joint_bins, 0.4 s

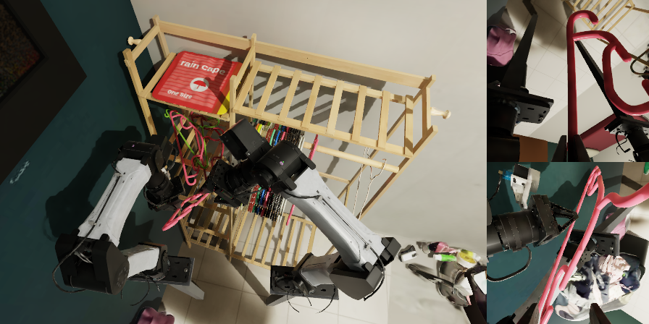R joints 51 80 98 -77 -27 70, 132 56 336, -6 65 -75, -22 -75 -63, 43. L joints -4 71 63 -88 15 -32, 153 173 171, -13 -25 -96, 48 -86 16, 8. Camera -121 -35 921, 51 3 -86, 8 -100 1

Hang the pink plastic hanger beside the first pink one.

129 129 128 129 128 129 117 127 127 128 128 128 127 0
